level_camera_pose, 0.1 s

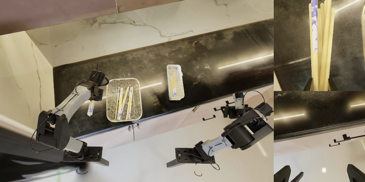R 560 933 372, -8 75 65, 99 1 10, 91. L -255 880 426, -24 92 30, 96 27 -5, 24. Camera 996, 0 89 46, 100 0 0
R640733343492575565599501510091 L436720356476592530596527495024

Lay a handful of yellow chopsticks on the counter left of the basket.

R640733343492575565599501510092 L428728355466590528593537494000
